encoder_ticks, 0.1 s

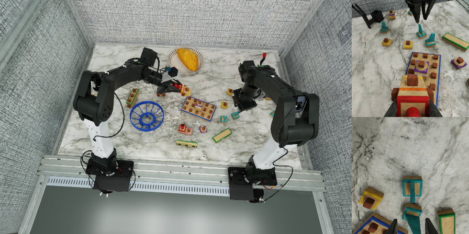R joints 8 98 70 -62 -1 76, 295 -258 85, 0 0 -100, -93 -38 0, 29. L joints -19 109 75 -26 59 64, 352 28 146, -4 -89 -45, -99 11 -12, 31. Camera -173 11 865, 46 3 -89, 6 -100 0
2141,3158,2843,1338,2040,2918,29,1832,3290,2906,1747,2718,2778,31

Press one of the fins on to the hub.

2139,3163,2833,1353,2043,2919,28,1832,3290,2906,1746,2718,2778,0
